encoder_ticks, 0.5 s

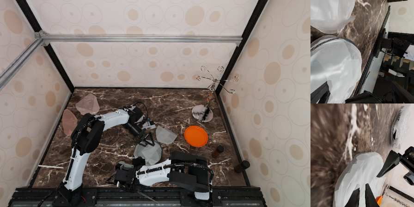R joints 82 107 54 -24 51 -15, 179 5 42, 78 2 -62, 62 0 78, 7. L joints -34 130 92 -59 61 7, 248 -46 75, -53 -69 -49, -29 -39 87, 94. Camera -114 -64 893, 63 -2 -78, 0 -100 2
2978,3267,2660,1778,2630,1873,7,1658,3524,3100,1379,2743,2124,94

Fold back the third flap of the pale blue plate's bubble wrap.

2978,3270,2658,1771,2614,1877,7,1653,3507,3121,1370,2754,2099,95
